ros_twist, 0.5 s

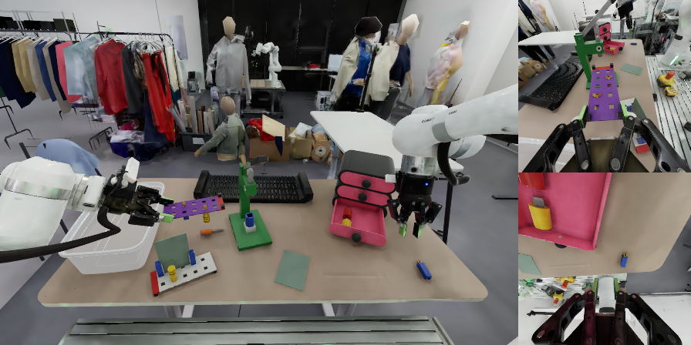R 363 -439 120, -35 3 -94, -9 -100 1, 32. L 407 241 156, 25 -85 -46, -96 -28 0, 71. Camera -118 11 589, 86 -3 -50, -2 -100 2

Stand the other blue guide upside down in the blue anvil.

right_twist: {linear: {x: -0.015, y: -0.074, z: -0.068}, angular: {x: -0.01, y: 0.12, z: -0.05}}
right_gripper: {position: 0.032}
left_twist: {linear: {x: 0.001, y: -0.001, z: 0.002}, angular: {x: 0.00, y: 0.00, z: 0.00}}
left_gripper: {position: 0.031}
